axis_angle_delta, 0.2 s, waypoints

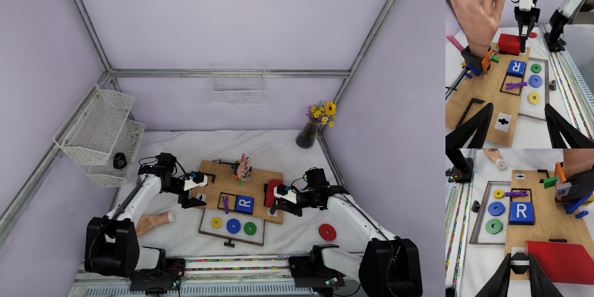R 211 -170 119, 16 73 -66, 98 -21 2, 24. L 232 131 177, -1 -84 -54, -100 1 0, 80. Camera -119 71 883, 63 -2 -77, -2 -100 1

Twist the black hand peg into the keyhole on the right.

right position: 0.1 -0.1 -0.4; rotation: -1.00 -0.03 -0.08 0.3; gripper: 0.0
left position: 0.0 0.0 0.1; rotation: -0.07 -0.05 1.00 0.5; gripper: 8.0
